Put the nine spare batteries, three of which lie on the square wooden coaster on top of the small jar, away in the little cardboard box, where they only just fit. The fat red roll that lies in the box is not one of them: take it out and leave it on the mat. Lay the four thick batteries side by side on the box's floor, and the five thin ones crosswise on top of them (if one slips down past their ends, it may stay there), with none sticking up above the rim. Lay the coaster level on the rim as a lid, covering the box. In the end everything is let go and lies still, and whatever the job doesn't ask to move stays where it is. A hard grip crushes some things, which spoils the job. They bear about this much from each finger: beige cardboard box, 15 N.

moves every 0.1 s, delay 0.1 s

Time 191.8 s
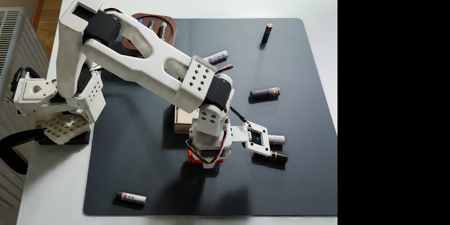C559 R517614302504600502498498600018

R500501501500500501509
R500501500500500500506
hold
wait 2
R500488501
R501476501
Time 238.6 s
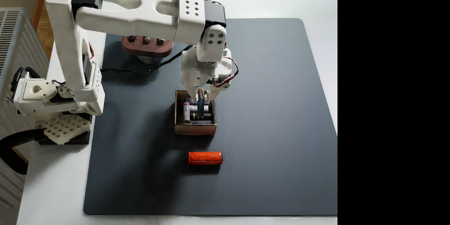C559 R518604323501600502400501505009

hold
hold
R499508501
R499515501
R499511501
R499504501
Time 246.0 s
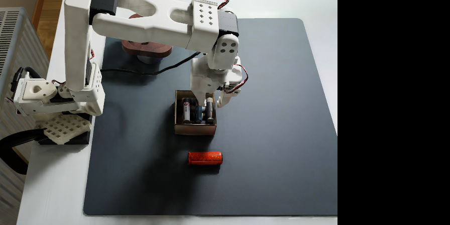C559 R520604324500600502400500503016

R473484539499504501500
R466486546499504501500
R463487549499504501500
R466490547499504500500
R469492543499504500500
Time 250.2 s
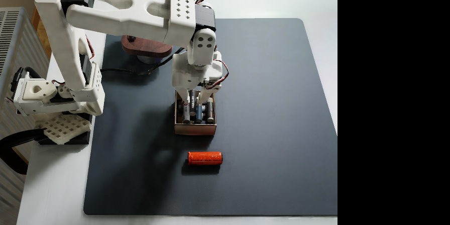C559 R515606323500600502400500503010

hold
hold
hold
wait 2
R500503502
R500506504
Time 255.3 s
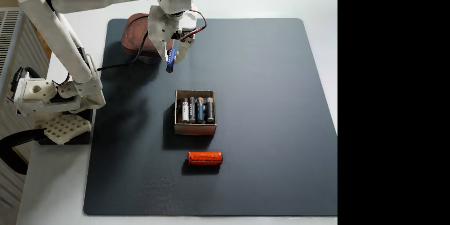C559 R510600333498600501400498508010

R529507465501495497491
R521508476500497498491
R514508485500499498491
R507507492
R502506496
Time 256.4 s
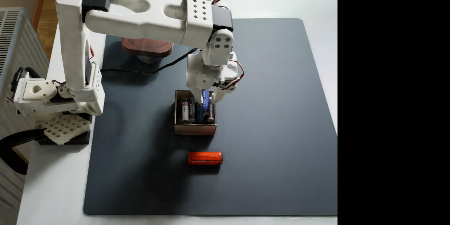C559 R520606323501600502400501503010

hold
hold
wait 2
R500503499
R500507499
R499506500
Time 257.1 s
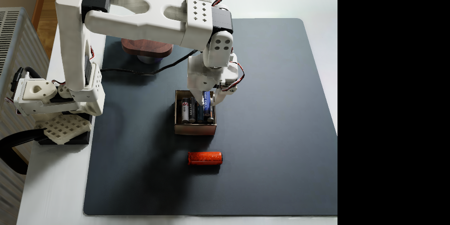C559 R520606322503600502400503503010

R499504500
R499502500500500501514
R499502500500500501508
R499501500500500501505
hold
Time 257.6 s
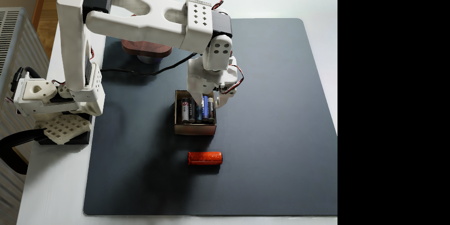C559 R520607322502600502400502503017

hold
hold
R500495500
R500489500
R503492500500500500483
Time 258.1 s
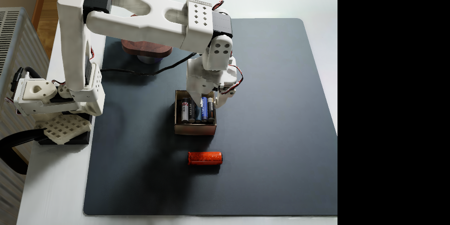C559 R519606322499600502400499503017

R506497501500500500483
R505503501500500500493
R503508500
R501507500
R500506501
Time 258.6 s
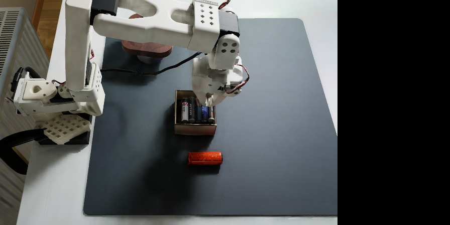C559 R522607322500600502400500503000

R500504501
hold
hold
hold
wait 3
R498488503
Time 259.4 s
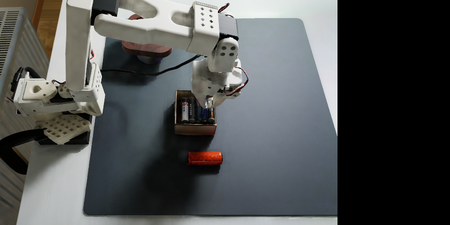C559 R522608322501600502400501503000

R496475506
R484474518500502499514
R474477530499503498506
R462487538499503502505
R460491542499504500500
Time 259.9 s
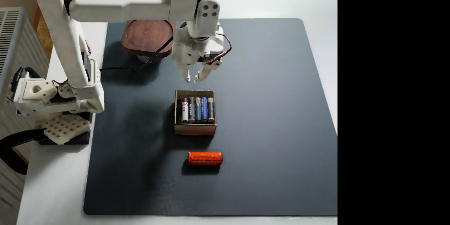C559 R511599333499600501400499509005

R458493543499503500500
R458492542499503499500
R463494539500503499506
R467497536500503499506
R476502526500502499505
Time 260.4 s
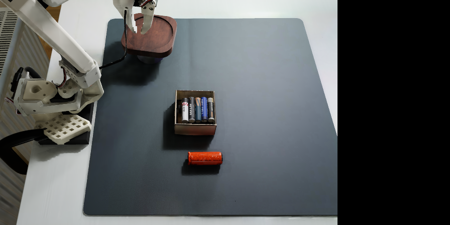C559 R490597355500600500401500516010

R485507517
R494507509
R498506503
R499503501
hold
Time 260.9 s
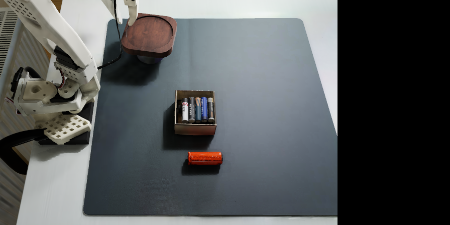C559 R486600359500600500401501517012

hold
hold
R500503501
R500507501
R499507500
R499506500
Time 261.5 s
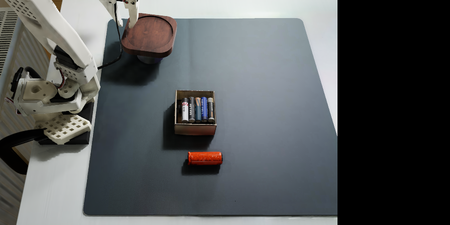C559 R486602359501600500401501517012

R499504501
R499502500
R500501500
R500502500
R500502500500501500488
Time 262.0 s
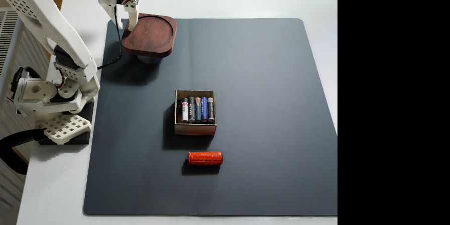C559 R486603360501600500401501517012

R500502500500501500488
R499501499500500500495
hold
hold
hold
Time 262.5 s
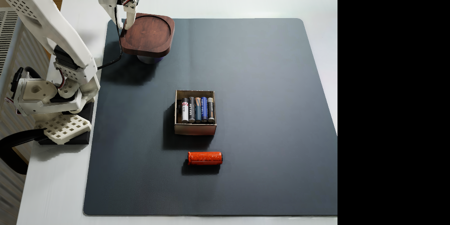C559 R486603360501600501401501517005

R502488497
R504474494
R513475477501498500496
R524481463504495498496
R527492450502495499496
R529496445502495499496
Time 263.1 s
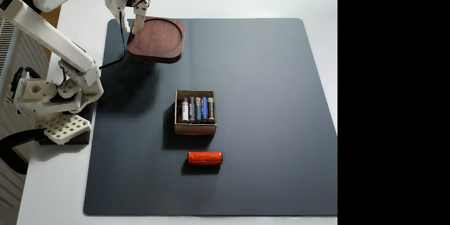C559 R494596345499600500400499509004

R528500448501496499496
R528502453501496498496
R520508466501498498496
R513512479501499498496
R506511490
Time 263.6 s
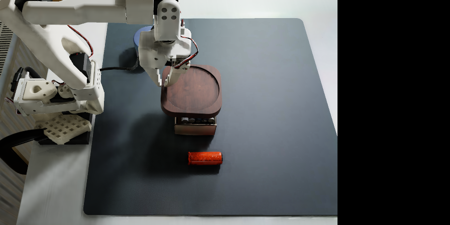C559 R505599324499600502400499502004

R502507496
R502502498
R503499498
R502498499
R502498499
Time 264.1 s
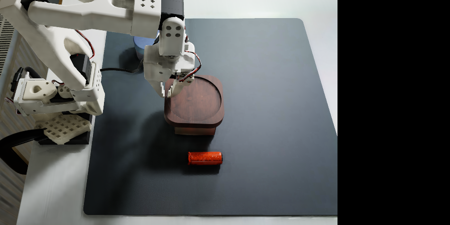C559 R505602323498600502400498502004

R502498499
R502498499
R502498499
hold
hold
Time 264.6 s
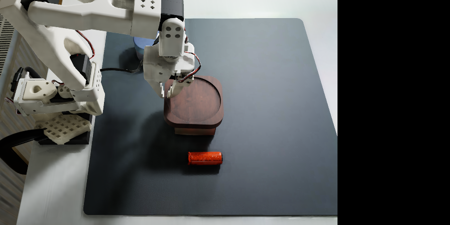C559 R505602323497600502400497502004

hold
R501504501
R502509502
R501507502
R499504501
R499501501500500500514
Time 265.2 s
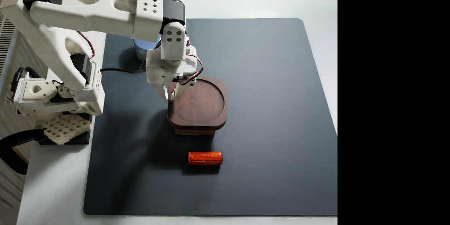C559 R507603323501600502400501502004

R498500501500500500506
R498500501
R498501501
R498501501
R498501501
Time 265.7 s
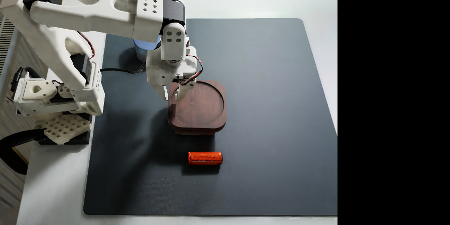C559 R506604323500600502400500502010

R498501501
R498501500
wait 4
R501492500
R501485500
R497478500500500498512
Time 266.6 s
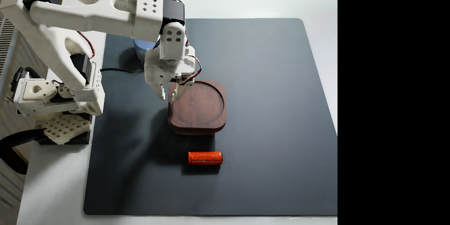C559 R506602323498600502400498502010

R493474500500500498512
R490481500500500495516
R489489500500500491510
R492497500500500496506
R498500500
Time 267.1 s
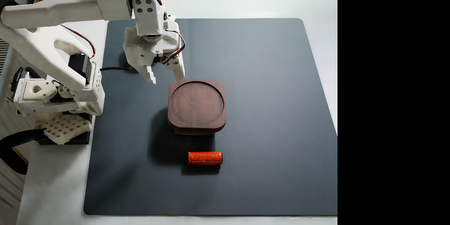C559 R502593323508600502400508502029

hold
hold
hold
hold
hold
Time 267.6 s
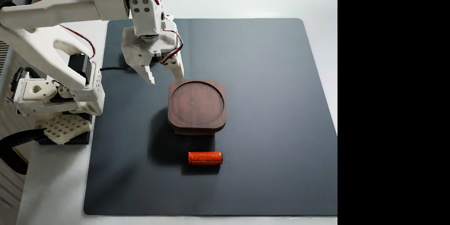C559 R502593323508600502400508502029

hold
hold
hold
hold
hold
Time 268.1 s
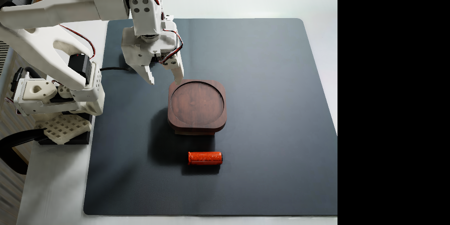C559 R502593323508600502400508502029

hold
hold
hold
hold
hold
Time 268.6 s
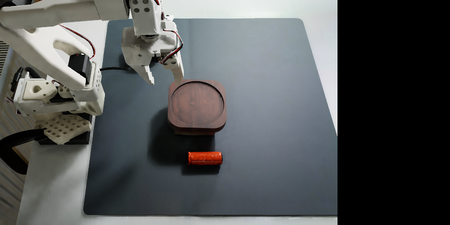C559 R502593323508600502400508502029

done
